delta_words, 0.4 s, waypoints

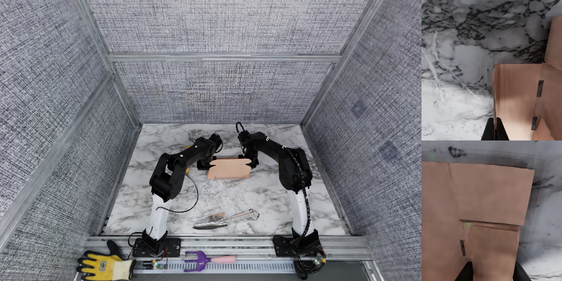R 193 866 506, -7 100 -6, 100 7 6, 37. L -22 846 494, -1 99 12, 100 1 4, 2. Camera 881, 0 77 64, 100 0 0

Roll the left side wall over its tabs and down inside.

R left 1 up 13 near 4 cw 1 tipright 4 open 15 L away 1 tipaway 0 close 2
